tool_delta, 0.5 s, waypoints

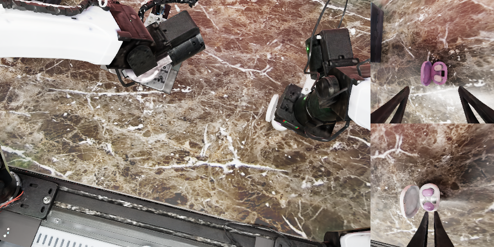R 199 656 304, -15 96 24, 89 24 -39, 9. L -89 631 418, -12 84 53, 93 29 -23, 91. Camera 700, 0 91 42, 100 0 0

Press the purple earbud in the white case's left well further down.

R503496508499498500493 L500500500500500500501
